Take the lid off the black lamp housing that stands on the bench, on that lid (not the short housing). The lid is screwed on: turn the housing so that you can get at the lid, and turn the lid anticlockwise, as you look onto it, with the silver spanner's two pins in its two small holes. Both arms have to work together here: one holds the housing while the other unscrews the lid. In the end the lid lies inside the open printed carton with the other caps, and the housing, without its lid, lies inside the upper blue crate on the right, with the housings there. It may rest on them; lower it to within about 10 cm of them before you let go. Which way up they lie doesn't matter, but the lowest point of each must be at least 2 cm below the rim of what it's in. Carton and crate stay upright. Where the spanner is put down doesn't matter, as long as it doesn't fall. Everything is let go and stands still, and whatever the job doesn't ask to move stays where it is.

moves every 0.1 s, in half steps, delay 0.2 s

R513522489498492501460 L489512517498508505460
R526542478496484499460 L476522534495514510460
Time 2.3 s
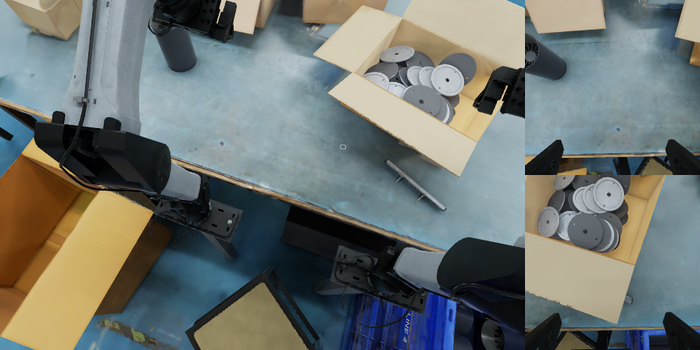C567 R604601325516588545594500465095 L474599371517586547593501464095

R535562467496476499470 L466534548494522515465
R533560468499468498489 L464534557495528516485
R528554471502462495494 L467526558499534517492
R514528487506466494500 L481510542504528511500
R513530487508466493500 L479508543504528511500
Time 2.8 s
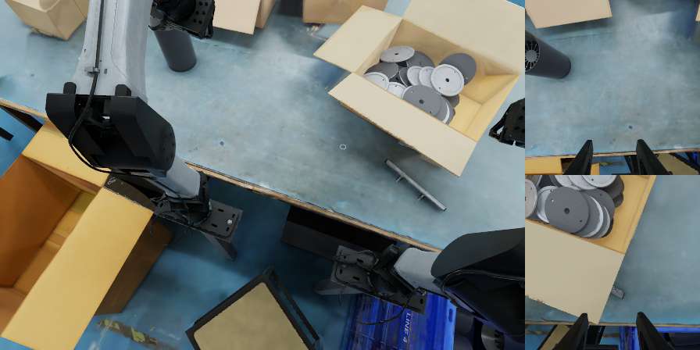C567 R612615318511591539596501471045 L468607379513591539589506455041

R517538482509464495500 L476510546502530512500
R524556471506464498500 L467518558501532515500
R515538482506470498500 L477516544499524511500
R513540487508468497500 L476516542499526511500
R516548484508466497500 L473514545502528512500
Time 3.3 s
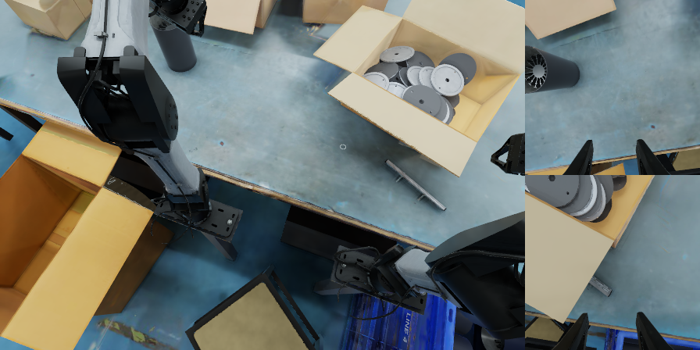C567 R618625311507592540599499485045 L462612388511593534581511442041

R520566472506466500500 L462520555501530516500
R513548481504472501500 L472518541500524513500
R509548484506468498500 L470520542498524513500
R511550482509466497500 L467516545499526515500
R513568470508466499500 L457522555498528518500
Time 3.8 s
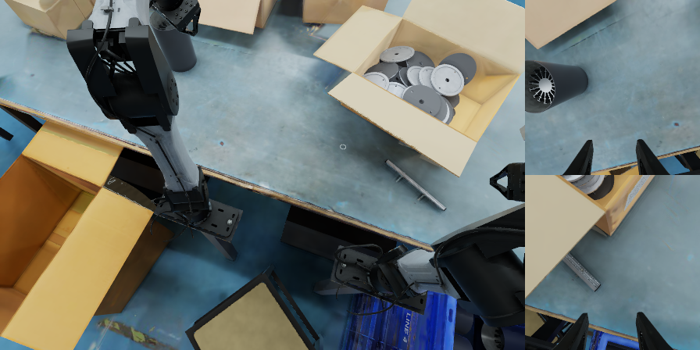C567 R622635306502591541600498499045 L457618396509595531571515431041

R507552478507472502500 L466522537496522514500
R503550484508470499500 L465526535494522515500
R502552482511466496500 L464524538495524516500
R503570472510466499500 L458526550494526519500
R498554482509472501500 L467526532493520515500
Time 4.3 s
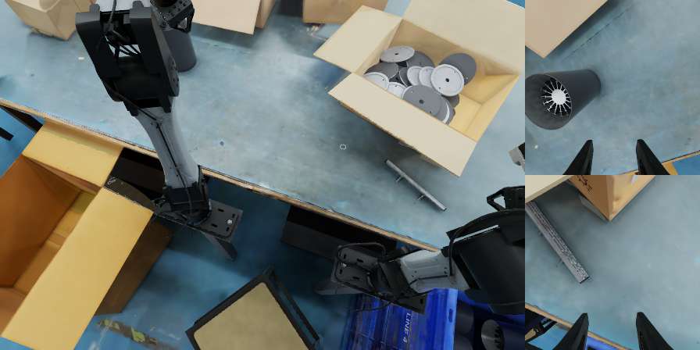C567 R626646299498591542599495514045 L451622405505596529559520422041

R490548491510468499500 L467528528491522516500
R484540497511468496500 L468522524492522513500
R479544494510470499500 L464520531494520513500
R479542494509474501500 L466524524491518511500
R482534498509478501500 L473524513491516510500
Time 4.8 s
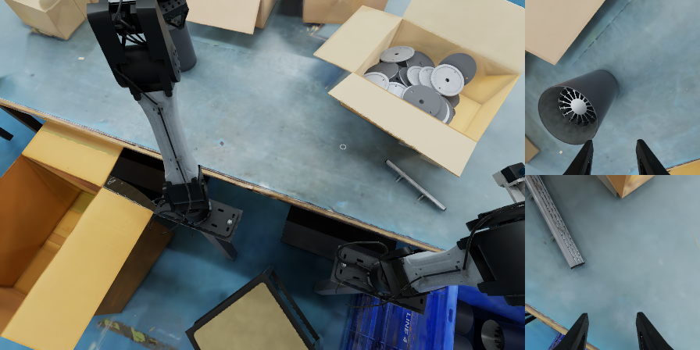C567 R627658294494591542595493529045 L445627415499596527546524415041

R481524500509480501500 L479518507491514510500
R478518503508484504500 L482514504492512507500
R477514506508486506500 L483512506494510506500
R475514506506488506500 L484514503493508504500
R472514505507488508500 L484516503491508505500
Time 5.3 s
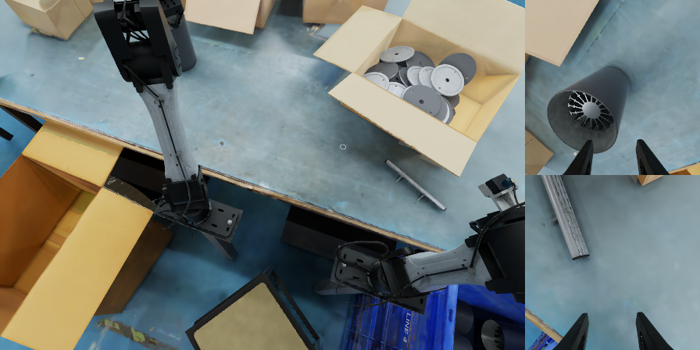C567 R626663293492591542591489539045 L442630419496597525538525411041

R470514506507490508500 L485514505491508505500
R473510507507492508500 L485512501492506503500
R475506506505494509500 L489512493492502501500
R477502508506496511500 L492508488492502501500
R477500508506496511500 L494508489494500500500
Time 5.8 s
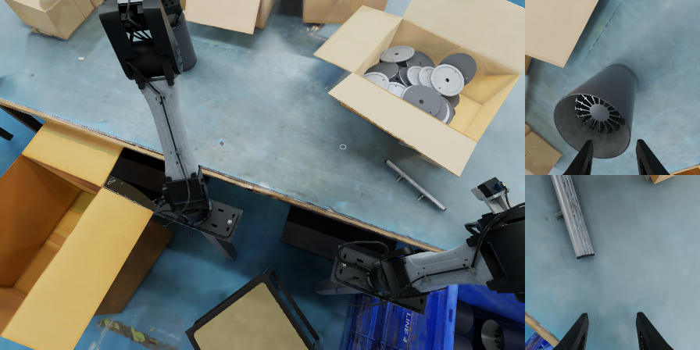C567 R625666293492591542589488543045 L440632421494597524534525409041

R479500505506496511500 L495506491
R479500505506496511500 L496508493
R479500505506498511500 L496508493
R480500505503498509500 L496506495
R486500503502500506500
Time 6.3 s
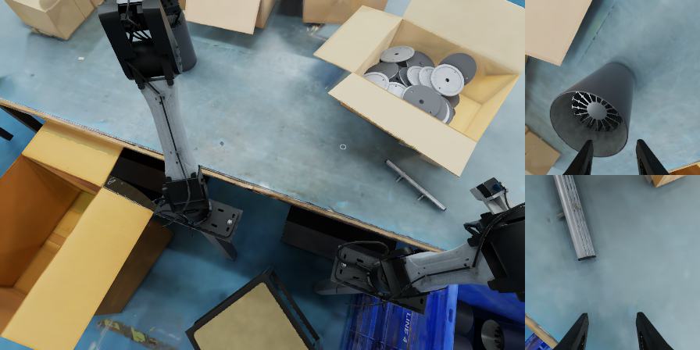C567 R624666294490590543589489545045 L439632420494597522534523409041

R489500499
R495502498
hold
hold
hold
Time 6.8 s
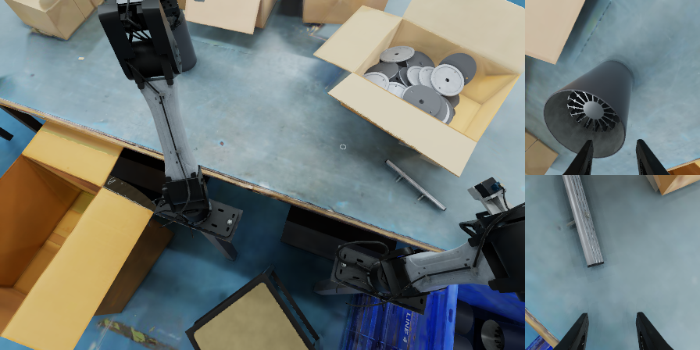C567 R622666294487589544589491545045 L439633420494598521534522408041

R494512506495492498500 L500508500497500499500
R485524511489484493500 L499516498495500498500
R479532518489478491500 L499524496491500499500
R478536522488476489500 L500530494489500498500
R486526526492478488500 L500532494489500498500
R489520529494480489500 L499528492489500498500
R496512520495486491500 L499520492491500499500
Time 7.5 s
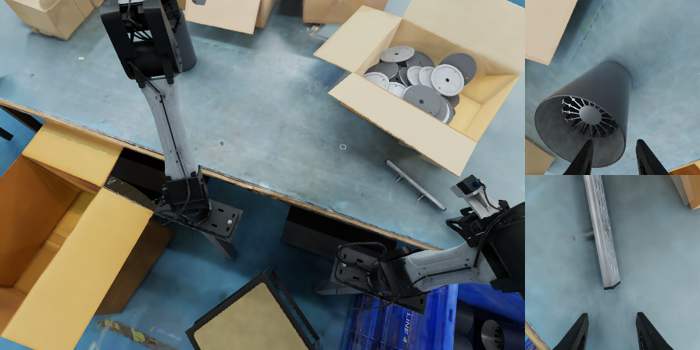C567 R615670298481590539583493556045 L439637420495598517534518408041

R498512518496490493500 L499518492491500499500
R497510516496492495500 L500514494493500498500
R495512516497492497500 L498514494493500498500
R494510515499494496500 L498514494493500498500
R496508512 L500512494493500498500
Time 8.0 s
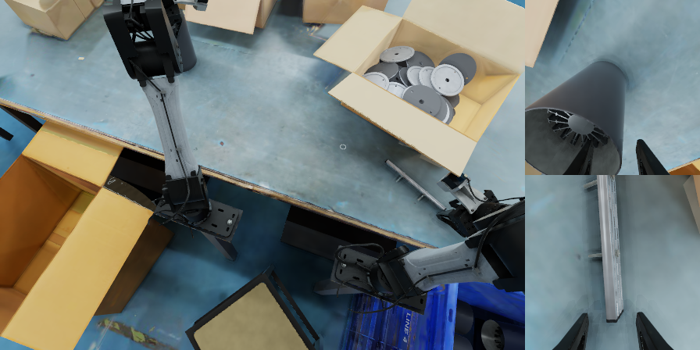C567 R613672303479590538577491563045 L439640419495599513534514407041

R496506512499496498500 L500512494493500498500
R499504515 L501510491495500498500
R498504518499496498500 L501512491493500498500
R497504516 L501512491493500498500
R501504510 L501510491
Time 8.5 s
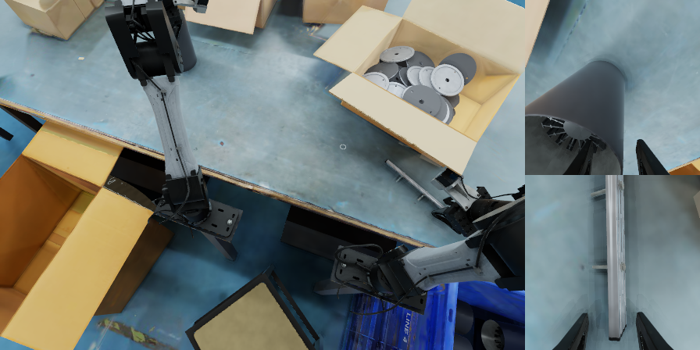C567 R610673305477590537574492566045 L438642419496599511534512407041

R504502507 L502508493
R506502506 L502504493
R506502506 L501502496
R506502506 L501502496
R506502504 L501502497
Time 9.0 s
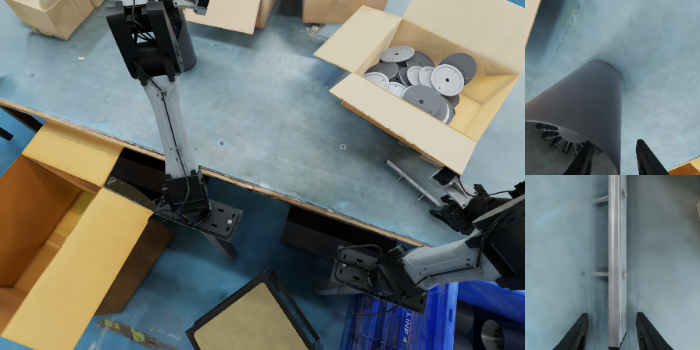C567 R610673305477590536574492567045 L438643418496600509534510407041

R505502502
R504502501
hold
hold
hold
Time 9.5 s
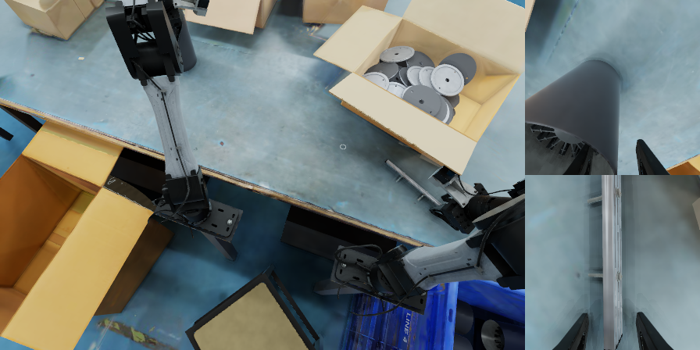C567 R610673306478590537574491566045 L438643418496600508534509406041

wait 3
R502500499499498498460 L502500499502500499460
R502500499499498498460 L502500499502500499460
R502500499500500500477 L502500499502500499483
R499494498500500500493 L497498510
R499494498500500500493 L497498510
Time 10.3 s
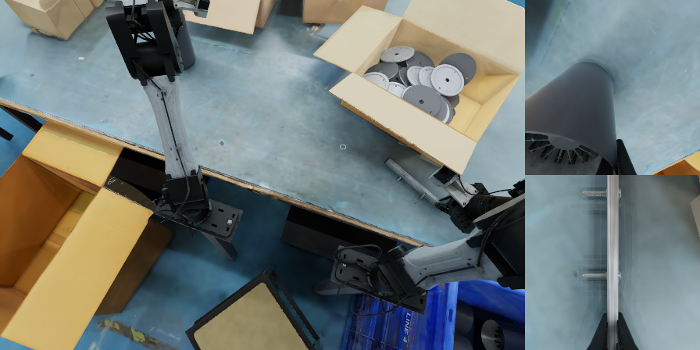C567 R611673306478590537574491566009 L439643416497600506534506406005

R499494498500500500493 L497498510
R495490487506502494493 L494476496508498499497
R490486476513504487493 L492452484510496499497
R480484465517508482493 L495430466514494497497
R479480463522508478493 L498406450517492494497
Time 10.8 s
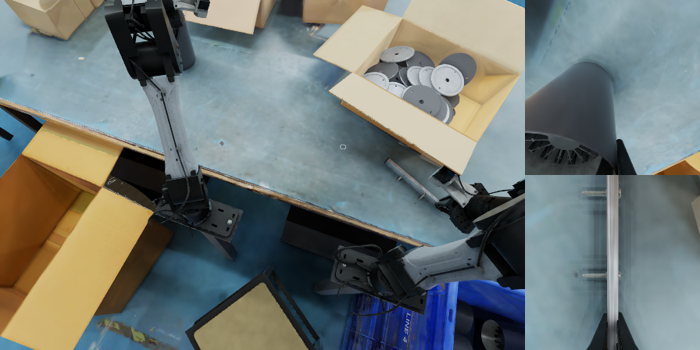C567 R610673305480590538575489566009 L439643416498600507534507406005

R483478470525508475493 L502384438520492495497
R494480487523504480493 L504386456522494497497
R480468492520504485493 L520376466530494496497
R465456491519504487493 L538378462533494491497
R447446482519508487493 L550378449532494487497
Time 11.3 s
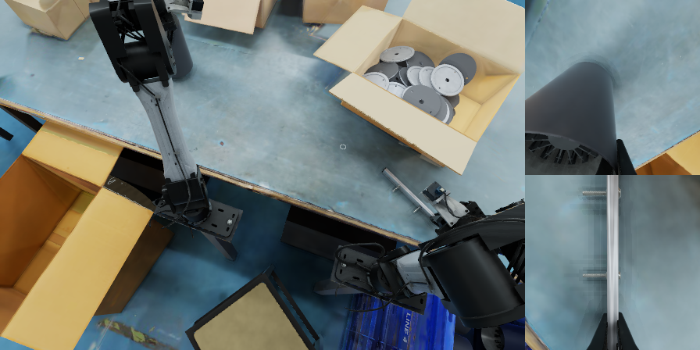C567 R605672297493589545577476559009 L438637407501600505538505408005

R451460487515506495493 L541392465528496490497
R449454494509502508493 L548398469530496488497
R447444499502502518493 L558408465528496484497
R446426502501502521493 L573410454525498481497
R465434503503504514493 L562414466526500485497
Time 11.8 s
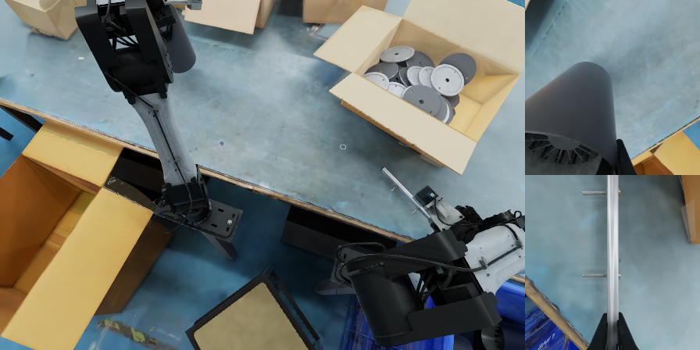C567 R598664293499588548578470555009 L444628397508599510543506410005

R458436506500504519493 L569412468528502482497
R448438507496504525493 L574418464526500478497
R442422509493502528493 L584420455525500475497
R460440505494506519493 L569426468525500479497
R452446502493508523493 L573424467526502476497
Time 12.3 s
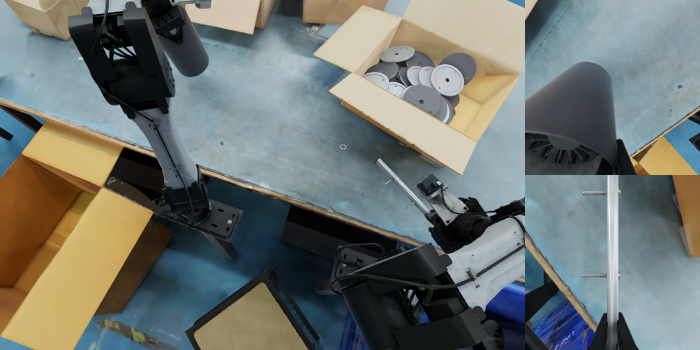C567 R591651295491588546579479557009 L454622388517598512544503410005

R442448503490508527493 L577424465526502476497
R435434507489506529493 L588426453524502473497
R453446505493508522493 L573428467524502477497
R453450503491512524493 L575426466524504473497
R447450505490514527493 L576428463524502471497
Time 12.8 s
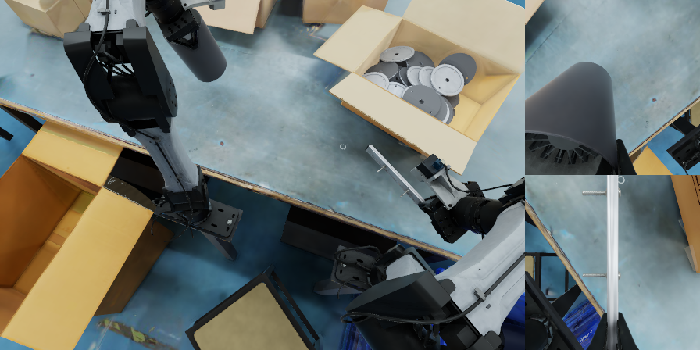C567 R583642297481589541581490558009 L464618381525596514545501411005

R439438512489512529493 L587430451521504468497
R455450511493514523493 L574432464522504471497
R458452514494518525493 L578428461523506469497
R458450519493520528493 L579430458522504465497
R450440528493518530493 L588428447519506464497
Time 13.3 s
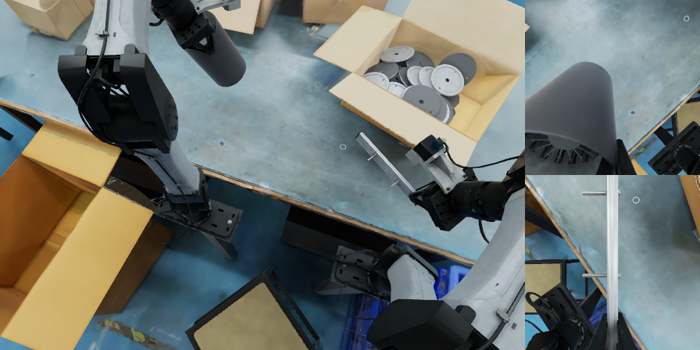C567 R574634298471589535583505556009 L474613373535592515545497411005

R463450523498516524493 L576430462521506468497
R467452526498520524493 L575426460522508465497
R468452530496522527493 L578428455521508461497
R463442540497522528493 L586428443519508458497
R471452533500518523493 L574428458521508461497
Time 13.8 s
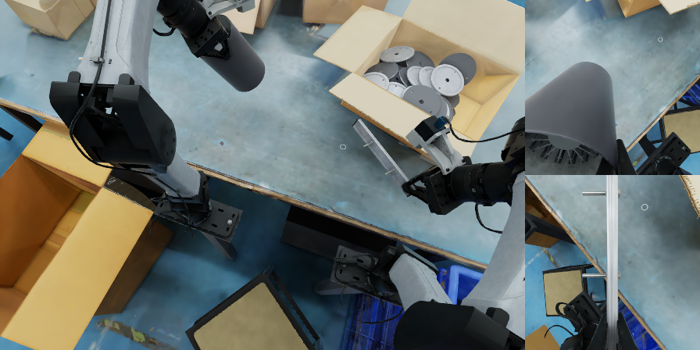C567 R568627302462588529586522547009 L484609363545588514545491411005

R471454533498520524493 L574422458522510459497
R472452535496522525493 L574420458521510457497
R469446544496524525493 L584420444518512454497
R476454536501518521493 L572422457519512458497
R476456536499520522493 L571416453520514453497
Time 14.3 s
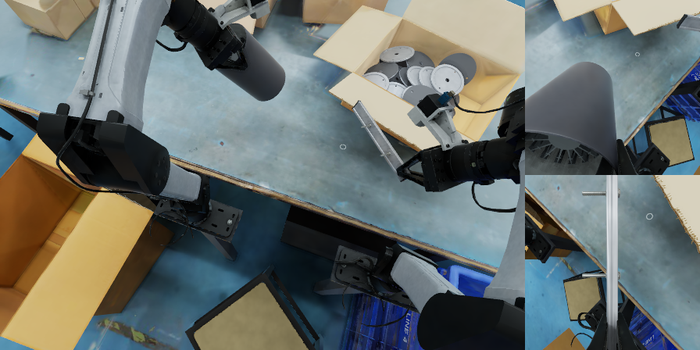C567 R565622308456586527587533536009 L493606354555583513543486411005

R477454539497522522493 L571412453519514451497
R472448548495522523493 L579410441518516447497
R477454537500516519493 L568414451520516453497
R476456536500518519493 L564408453521518451497
R477456533500518519493 L558408459521516451497
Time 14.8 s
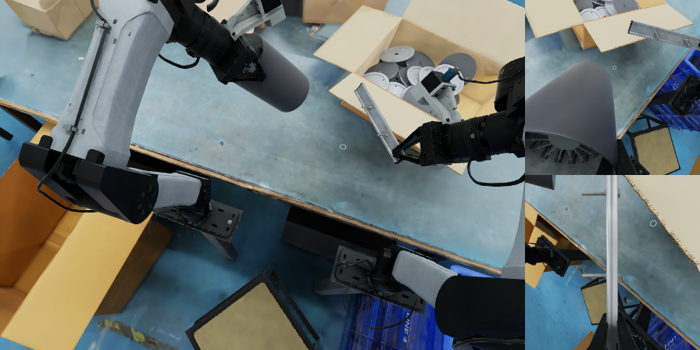C567 R561616315451584525587545521009 L503601342567574508537477410005

R476454536500516519493 L558410459521518451497
R478458535500514519493 L555408458521520451497
R481462530501512516493 L551408464522518452497
R484468520505508513493 L543414477524518458497
R485468518506506513493 L540416480524518460497
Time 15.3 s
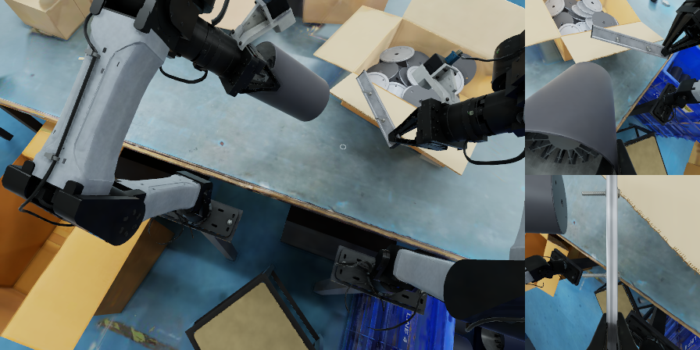C567 R559613320448582524585551510009 L508597335575566505533470410005

R484468516508506512493 L536418481527518461497
R483466518508504512493 L537416477527518461497
R484466520508504512493 L535414473526518459497
R486466522508504510493 L535412473526520459497
R486468520508504510493 L533414474528520459497
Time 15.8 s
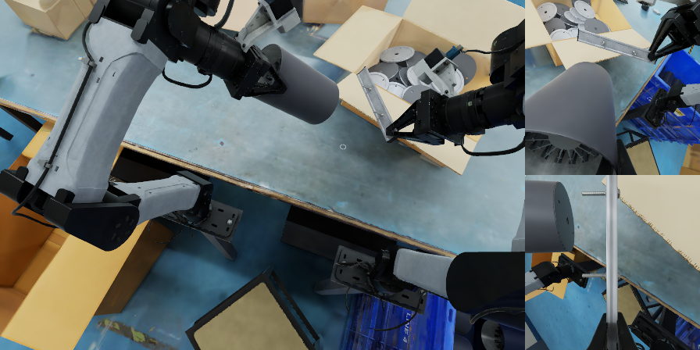C567 R558611322446581524584555504009 L510596332578563503531467411005

R486470515510504509493 L533416478529520461497
R487474513510502509493 L528420482529518462497
R491474510511500507493 L527420487530518464497
R491474510513498506493 L526420489530518464497
R491474510513498506493 L525420487531518466497
